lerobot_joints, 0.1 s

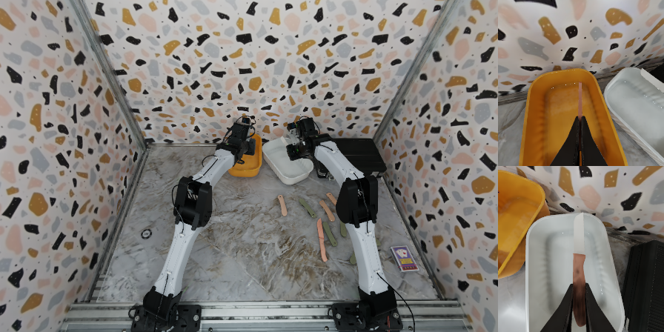R joints 15 143 134 -46 0 -5, 599 -141 110, 57 16 -81, 33 -94 5, 16. L joints -22 148 135 -23 -3 -7, 642 57 122, 77 -25 -59, -26 -96 8, 4. Camera -126 67 871, 65 -1 -76, -1 -100 1
{"right_j1.pos": 15.5, "right_j2.pos": 142.7, "right_j3.pos": 134.0, "right_j4.pos": -45.8, "right_j5.pos": -0.1, "right_j6.pos": -4.9, "right_grip.pos": 17, "left_j1.pos": -21.6, "left_j2.pos": 148.2, "left_j3.pos": 134.6, "left_j4.pos": -23.3, "left_j5.pos": -3.2, "left_j6.pos": -7.5, "left_grip.pos": 5}

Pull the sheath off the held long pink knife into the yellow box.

{"right_j1.pos": 14.8, "right_j2.pos": 144.2, "right_j3.pos": 126.3, "right_j4.pos": -38.1, "right_j5.pos": -2.5, "right_j6.pos": -3.5, "right_grip.pos": 0, "left_j1.pos": -21.0, "left_j2.pos": 153.4, "left_j3.pos": 131.8, "left_j4.pos": -15.0, "left_j5.pos": -1.6, "left_j6.pos": -3.8, "left_grip.pos": 0}
